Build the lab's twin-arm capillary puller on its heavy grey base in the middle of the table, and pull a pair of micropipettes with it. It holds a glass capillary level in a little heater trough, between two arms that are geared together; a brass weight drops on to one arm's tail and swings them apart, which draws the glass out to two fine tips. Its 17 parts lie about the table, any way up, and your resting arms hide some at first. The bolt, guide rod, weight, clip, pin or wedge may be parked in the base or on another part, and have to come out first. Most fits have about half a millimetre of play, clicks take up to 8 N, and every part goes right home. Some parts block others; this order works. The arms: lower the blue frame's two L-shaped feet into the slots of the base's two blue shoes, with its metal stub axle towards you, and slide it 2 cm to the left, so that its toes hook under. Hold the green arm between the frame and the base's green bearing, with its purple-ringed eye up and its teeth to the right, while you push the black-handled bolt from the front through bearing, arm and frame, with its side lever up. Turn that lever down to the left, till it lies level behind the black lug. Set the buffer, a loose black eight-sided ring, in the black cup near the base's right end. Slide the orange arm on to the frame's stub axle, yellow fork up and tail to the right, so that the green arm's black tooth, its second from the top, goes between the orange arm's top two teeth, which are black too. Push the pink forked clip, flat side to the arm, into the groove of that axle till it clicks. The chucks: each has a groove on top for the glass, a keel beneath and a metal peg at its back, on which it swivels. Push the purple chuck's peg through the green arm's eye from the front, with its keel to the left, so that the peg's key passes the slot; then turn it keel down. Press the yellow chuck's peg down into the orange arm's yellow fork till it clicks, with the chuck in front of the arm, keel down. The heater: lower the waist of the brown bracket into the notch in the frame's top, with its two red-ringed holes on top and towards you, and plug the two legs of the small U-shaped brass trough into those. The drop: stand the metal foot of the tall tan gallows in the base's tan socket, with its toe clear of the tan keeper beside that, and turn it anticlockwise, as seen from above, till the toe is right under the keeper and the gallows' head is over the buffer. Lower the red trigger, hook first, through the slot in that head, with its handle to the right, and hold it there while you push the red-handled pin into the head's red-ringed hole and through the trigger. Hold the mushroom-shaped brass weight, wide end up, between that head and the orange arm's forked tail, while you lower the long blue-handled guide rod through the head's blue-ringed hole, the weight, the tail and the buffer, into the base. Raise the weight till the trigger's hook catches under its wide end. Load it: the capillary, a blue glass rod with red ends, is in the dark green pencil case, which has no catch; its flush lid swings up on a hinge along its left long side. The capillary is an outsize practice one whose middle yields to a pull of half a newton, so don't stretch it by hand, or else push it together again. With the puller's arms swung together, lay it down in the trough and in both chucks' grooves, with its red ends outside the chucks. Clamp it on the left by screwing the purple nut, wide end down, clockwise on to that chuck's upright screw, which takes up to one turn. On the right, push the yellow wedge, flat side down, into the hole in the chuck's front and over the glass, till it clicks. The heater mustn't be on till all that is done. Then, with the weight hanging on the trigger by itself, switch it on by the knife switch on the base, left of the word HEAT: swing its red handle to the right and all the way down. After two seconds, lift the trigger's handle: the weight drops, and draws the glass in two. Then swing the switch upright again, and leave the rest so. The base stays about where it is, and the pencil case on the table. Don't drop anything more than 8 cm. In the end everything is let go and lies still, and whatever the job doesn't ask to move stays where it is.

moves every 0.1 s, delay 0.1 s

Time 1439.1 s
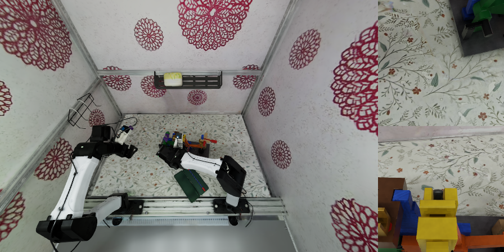C550 R486676361516543589599497484014 L415661343523581554591500460086

R495505492496497499490
R494506491496497499490
R493507489495496498490
R493508488495496498490
R492509487495495498490
R492509487495496498490
R493508487495496498490
R496503487498499499490
R499498488501501500490
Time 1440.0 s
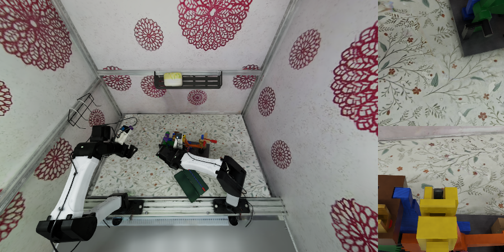C550 R486676360515543589599497484014 L415661343523581554591500460086

R498498488
R498499490
R499498493
R499498495
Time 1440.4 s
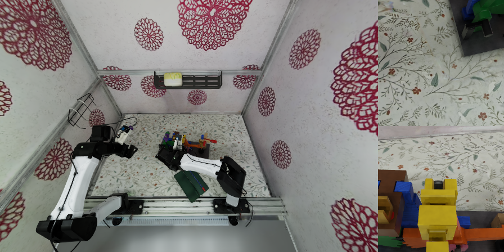C550 R485676358515543589599498484014 L415661343523581554591500460086

R499498495
R499498495
R499498495
R499498495
R500498496
